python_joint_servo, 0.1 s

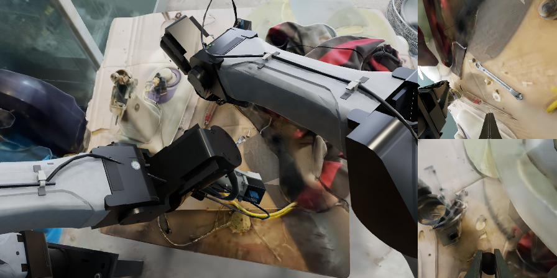R joints 50 136 110 -46 29 57, 398 40 38, 54 -11 -84, -19 -98 0, 15. L joints -58 87 40 -11 -24 58, 239 59 57, 61 -19 -77, -73 25 -64, 0. Camera 53 -3 559, 38 13 -92, 16 -98 -8
right.servo_j([0.876, 2.382, 1.915, -0.799, 0.500, 0.989])
right.gripper.move(0.015)
left.servo_j([-1.012, 1.521, 0.704, -0.188, -0.420, 1.012])
left.gripper.move(0.000)

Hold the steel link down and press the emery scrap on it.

right.servo_j([0.876, 2.147, 1.688, -0.641, 0.436, 0.724])
right.gripper.move(0.008)
